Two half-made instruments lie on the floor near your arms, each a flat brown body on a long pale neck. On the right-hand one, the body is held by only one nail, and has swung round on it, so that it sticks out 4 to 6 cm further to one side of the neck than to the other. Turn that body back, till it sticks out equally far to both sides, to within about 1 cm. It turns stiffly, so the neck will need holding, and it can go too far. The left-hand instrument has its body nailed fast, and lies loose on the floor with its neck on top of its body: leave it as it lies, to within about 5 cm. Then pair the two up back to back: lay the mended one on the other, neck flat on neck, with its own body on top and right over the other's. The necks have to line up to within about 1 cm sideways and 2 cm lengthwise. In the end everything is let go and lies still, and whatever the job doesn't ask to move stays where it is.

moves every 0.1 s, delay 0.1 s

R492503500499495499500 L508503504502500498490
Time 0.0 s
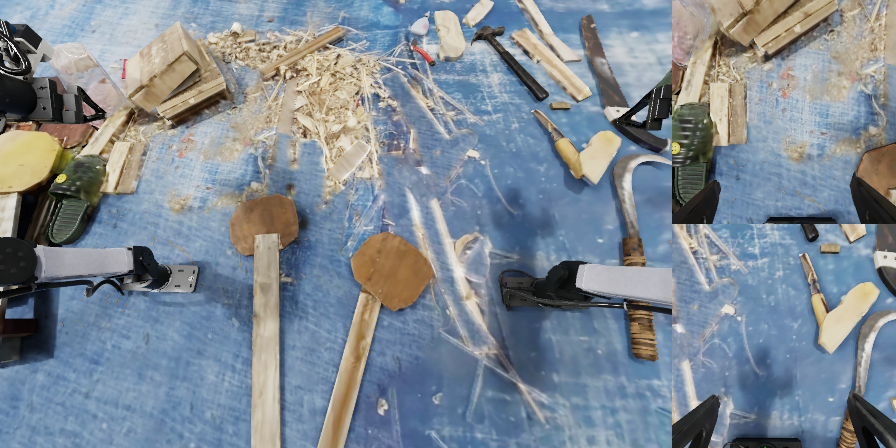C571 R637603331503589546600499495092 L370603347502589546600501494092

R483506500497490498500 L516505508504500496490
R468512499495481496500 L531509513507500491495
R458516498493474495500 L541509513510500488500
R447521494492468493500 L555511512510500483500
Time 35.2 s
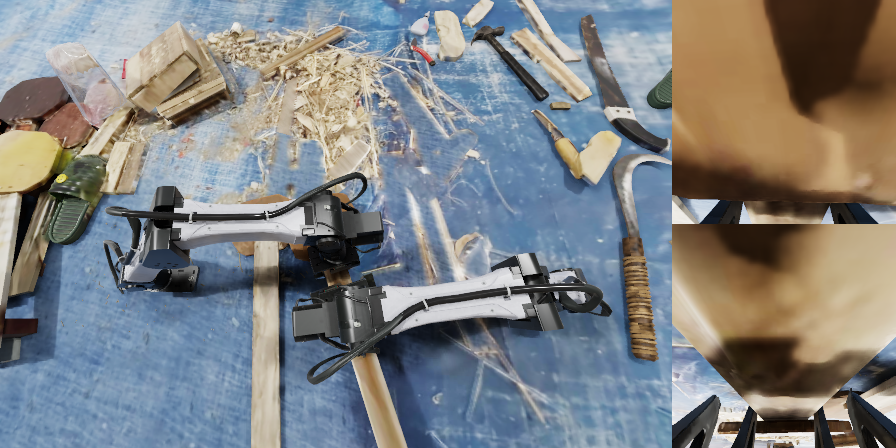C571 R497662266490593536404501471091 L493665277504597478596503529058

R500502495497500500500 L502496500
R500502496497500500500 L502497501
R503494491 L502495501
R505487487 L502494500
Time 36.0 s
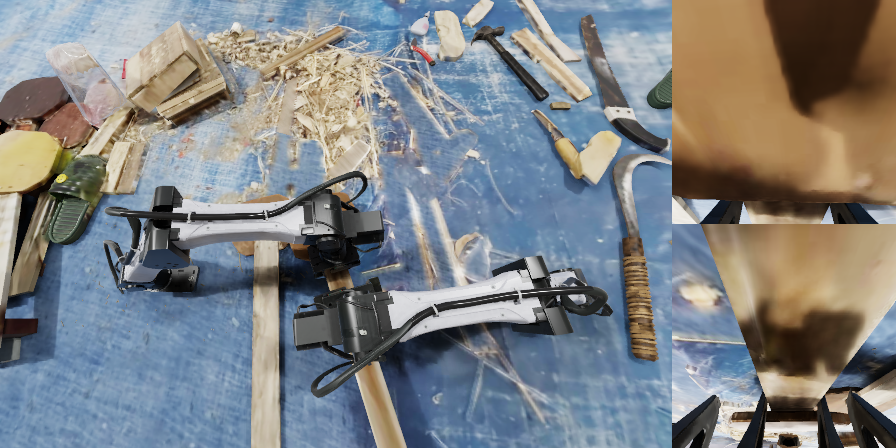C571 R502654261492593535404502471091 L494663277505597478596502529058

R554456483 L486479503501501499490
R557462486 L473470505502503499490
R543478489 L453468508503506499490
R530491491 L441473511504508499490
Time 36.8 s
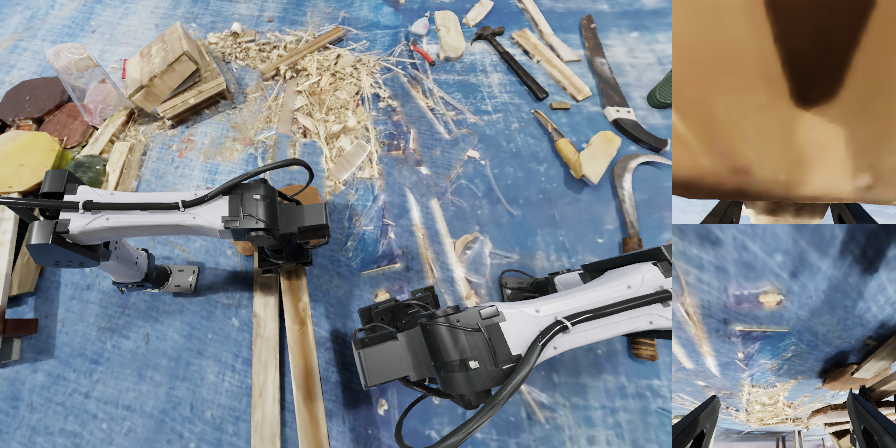C571 R520637256487593533404497472091 L464652277502598480599501515058

R507505497 L454515516505507502490
R507505497501499497500 L462518514505506502490
R506503498 L474518511504504502490
R503501499 L480517510503502503490
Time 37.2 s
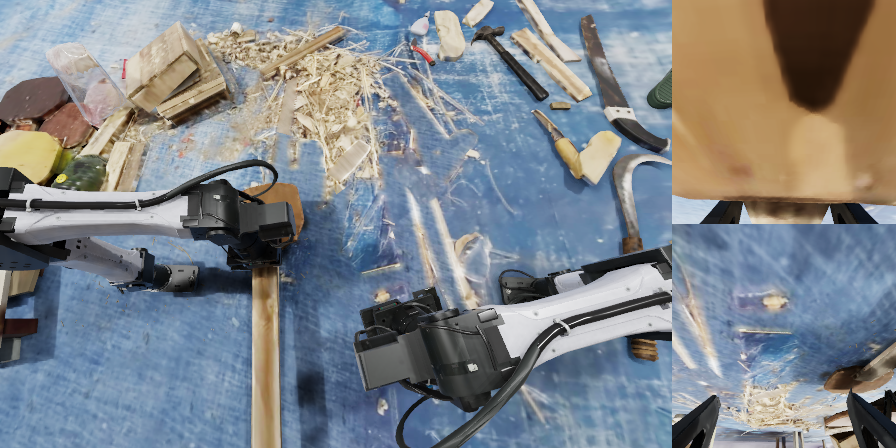C571 R521638256488594533404498471091 L452655279501598483600500509058

R503501500 L489512509502501502490
L493508509
L495506508
R500498501 L496506507502498502490
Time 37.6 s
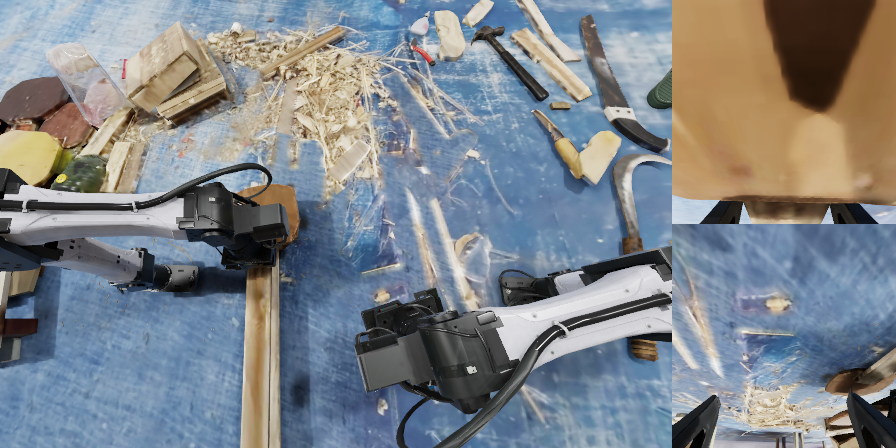C571 R522639255489594534404500471091 L449657280501599483600500506058

L496506507502498502490
L496507507502498503490
L496506506501498502490
L497504504
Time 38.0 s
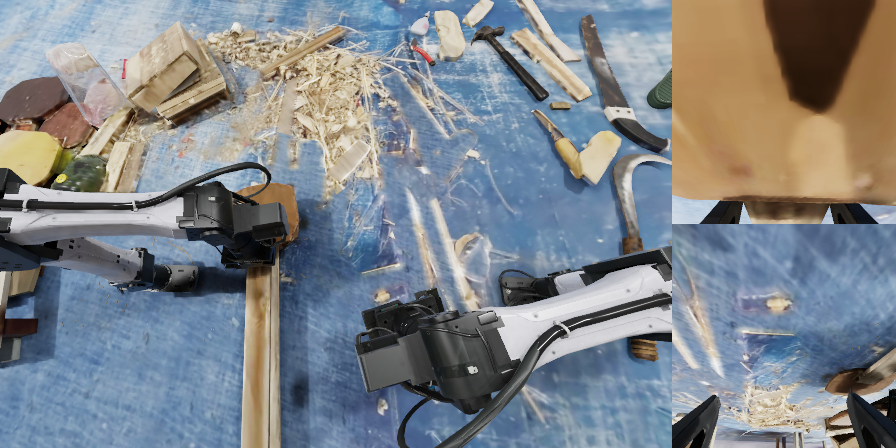C571 R522639255489594534404500471091 L448658281500599484600501507058

L498503502
hold
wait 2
L500505501
L500509502501500501490
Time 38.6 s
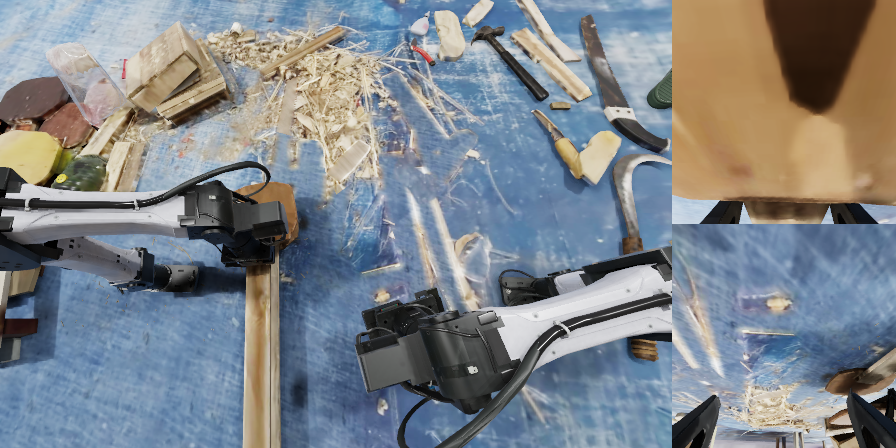C571 R522639255489593534404500471091 L448658282500599485600501508058

L499515503
L497519503
L497522502
L496523502501501503490
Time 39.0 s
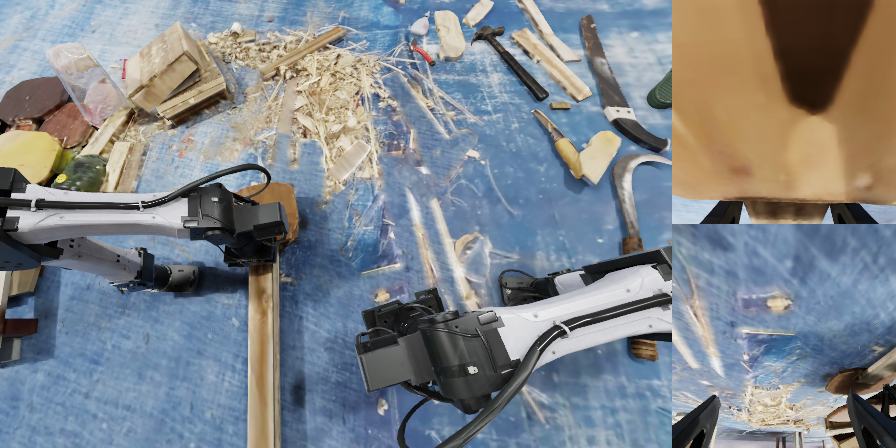C571 R522639256489593534404500471091 L448662283502599486600499508058

L497519501500501503490
L496517500500501503490
L498516500
L498516500
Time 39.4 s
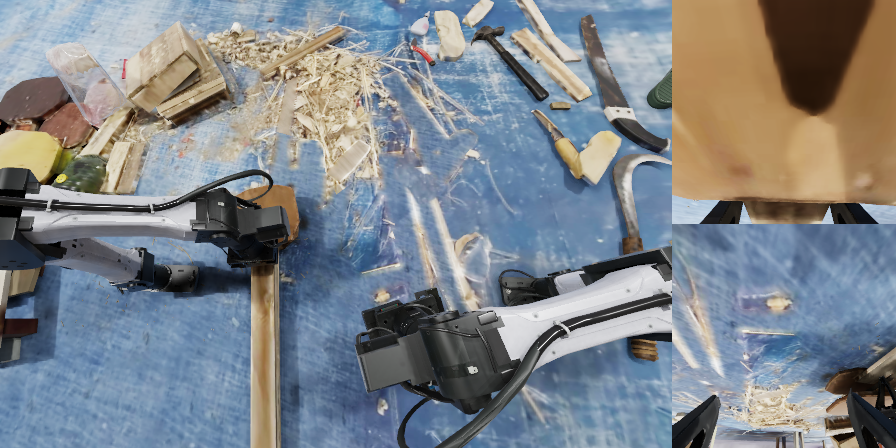C571 R522639256489593534404500471091 L448666283502599486600499508058

L497515499500501503490
L497514499500501503490
L497514499
L497515499
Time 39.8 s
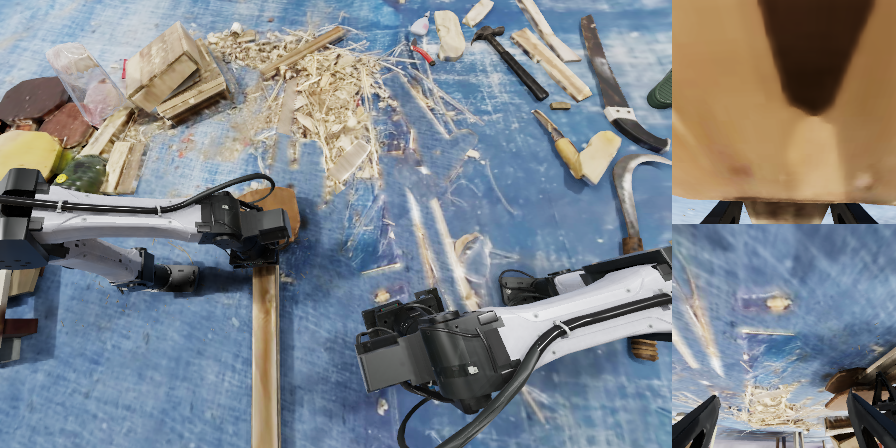C571 R522639255489593534404500471091 L448669283502599486600499508058

L497513499500501503490
L497510499500501503490
L497507499
L498506499
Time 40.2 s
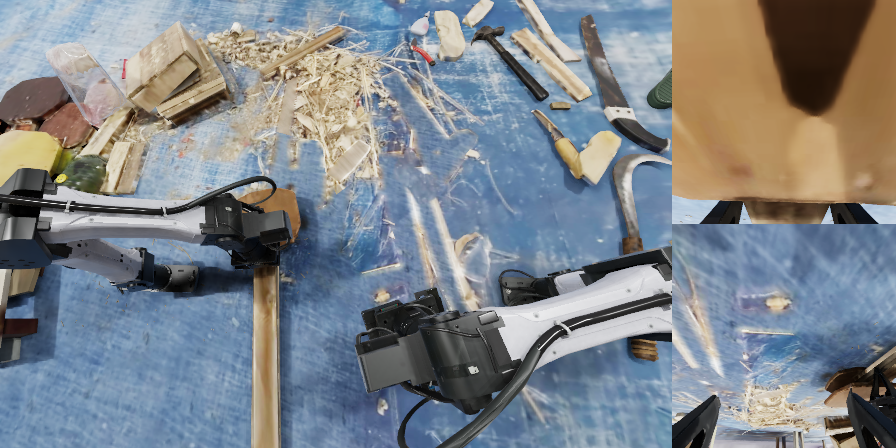C571 R522639255489593534404499471091 L448671283501599487600500508058

L498506499
L498505499
L499503499
hold
hold
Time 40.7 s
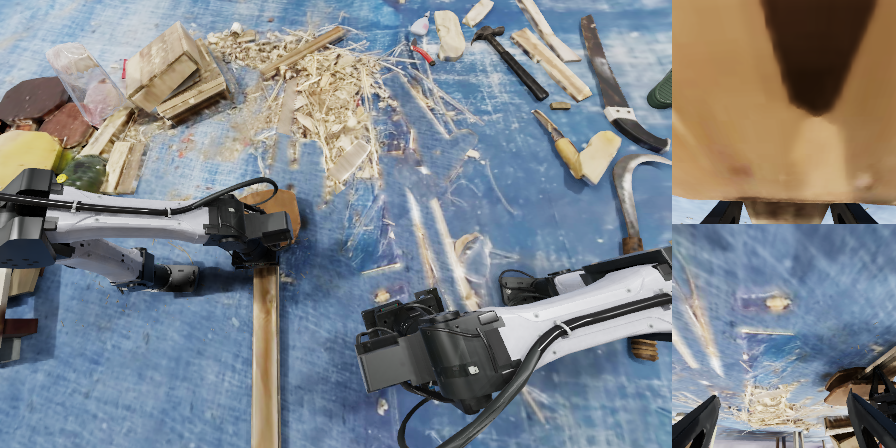C571 R522639255489593534404499471091 L447672283500599486600501508058

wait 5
L499501500500500500535
L500501500500500500535
L500501500500500500527
L498501500
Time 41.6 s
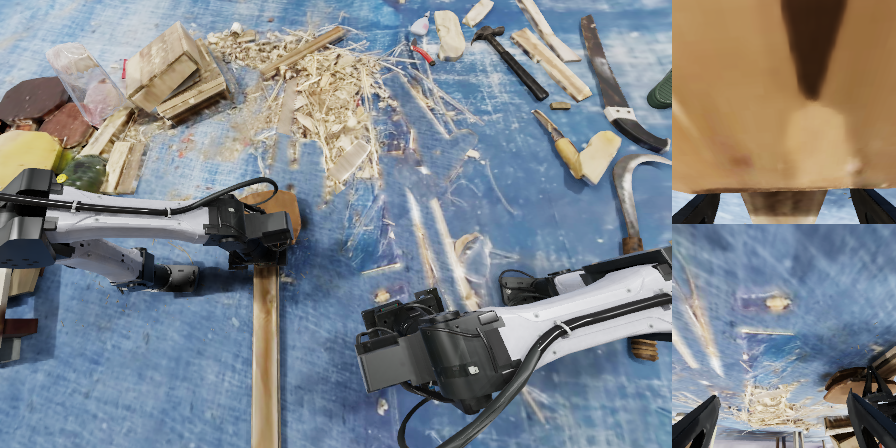C571 R522639255489593534404499471091 L448672283500599487600501507091

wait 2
L499498500
L499495499
L499483500
L501471500
L506452501
L512438502501500494500
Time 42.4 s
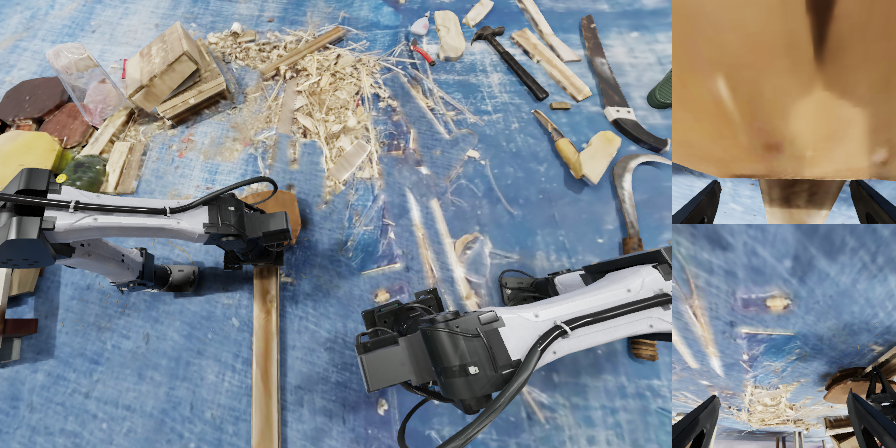C571 R522639255489593534404499471091 L445668283493599485599508507091

L513439502501500492500
L512449502501500492500
L508468501501500494500
L506480501500500495500
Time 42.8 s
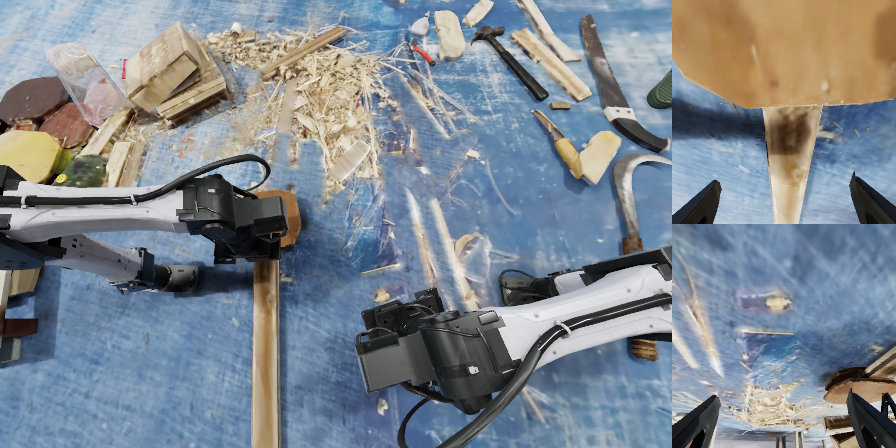C571 R522639255489593534404499471091 L447653283496599486600505507091

L504486501500499496500
L503486500500500496500
L504487500500500496500
L504487500500500495500
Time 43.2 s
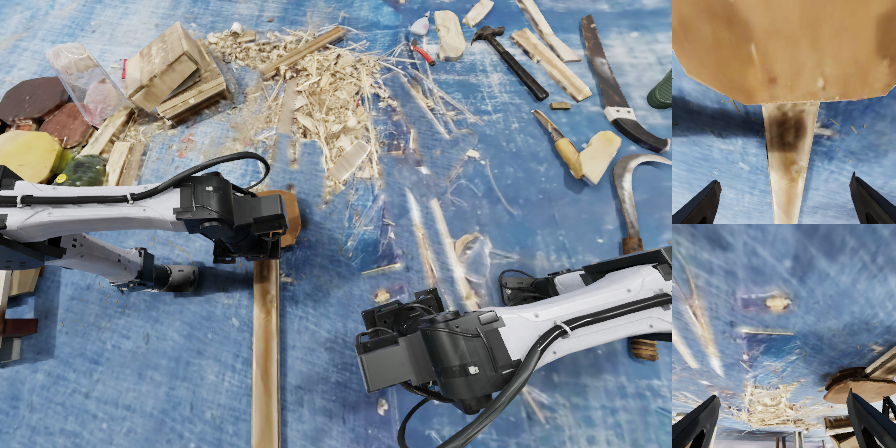C571 R522639255489593534404499471091 L447653283496599486600505507091

L504488500500500496500
L502492500500500497500
L501496499
hold
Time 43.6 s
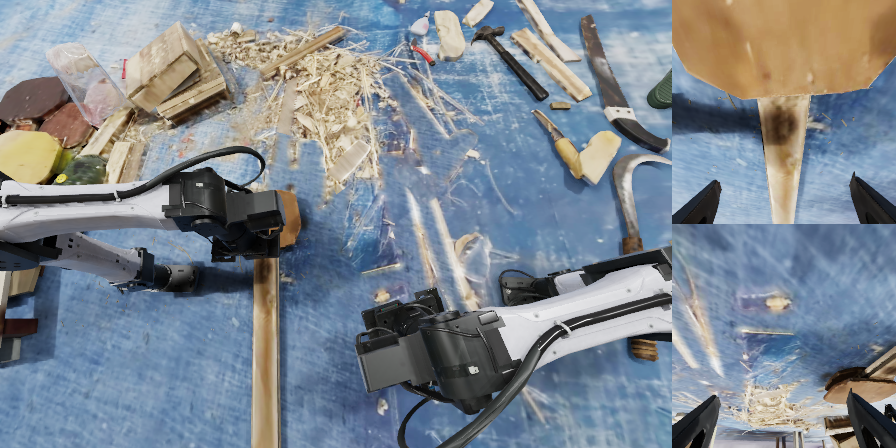C571 R522639255489593534404499471091 L448650283500599487600501507091

hold
hold
hold
hold
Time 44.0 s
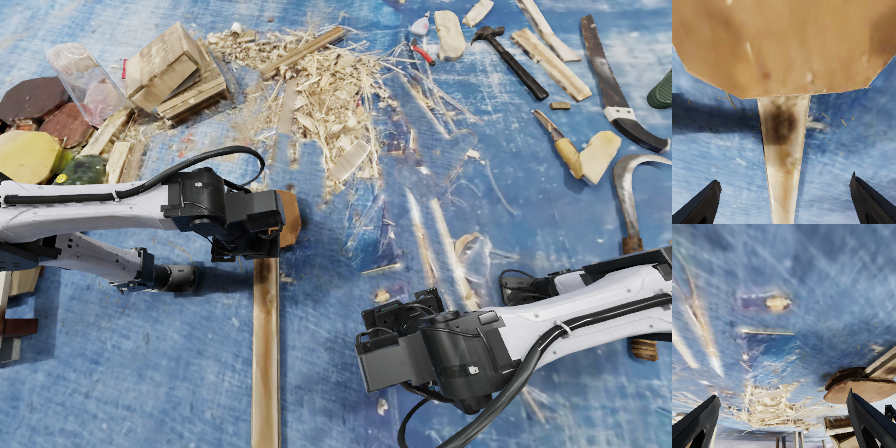C571 R522639255489593534404499471091 L448650283500599487600501507091

hold
hold
hold
hold
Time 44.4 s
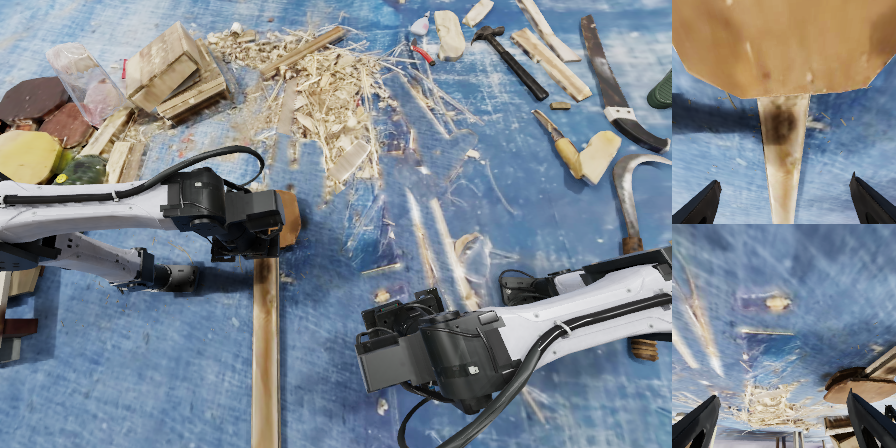C571 R522639255489593534404499471091 L448650283500599487600501507091

hold
hold
hold
hold
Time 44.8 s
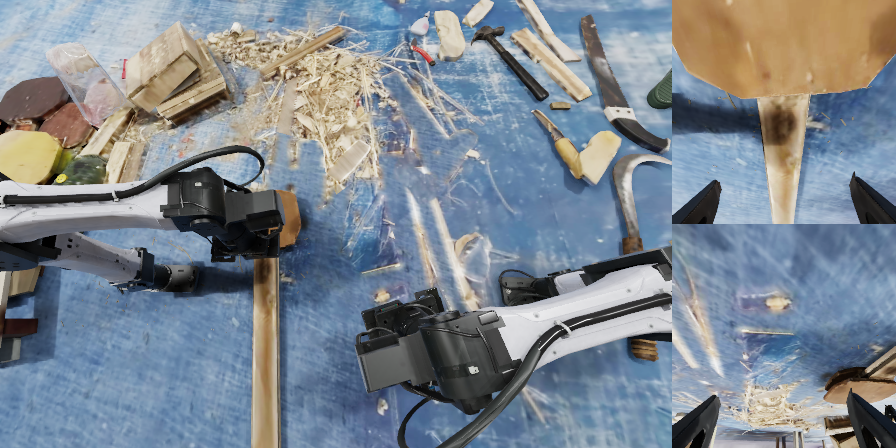C571 R522639255489593534404499471091 L448650283500599487600501507091

done
